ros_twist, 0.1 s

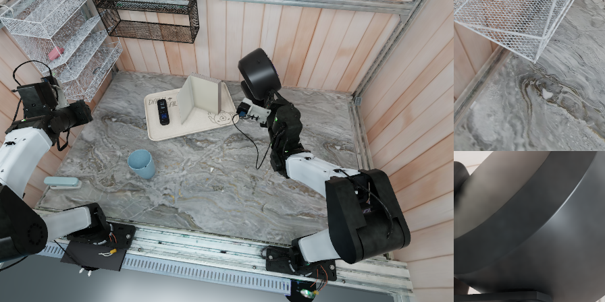R 432 -170 243, 99 16 -5, 8 -21 98, 24. L 322 445 196, 72 33 -61, 45 -89 5, 65. Camera -109 -102 760, 53 7 -85, 14 -99 0

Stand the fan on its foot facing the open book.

right_twist: {linear: {x: -0.069, y: 0.030, z: 0.043}, angular: {x: -0.03, y: 0.08, z: 0.65}}
right_gripper: {position: 0.000}
left_twist: {linear: {x: 0.000, y: 0.000, z: 0.000}, angular: {x: 0.00, y: 0.00, z: 0.00}}
left_gripper: {position: 0.065}
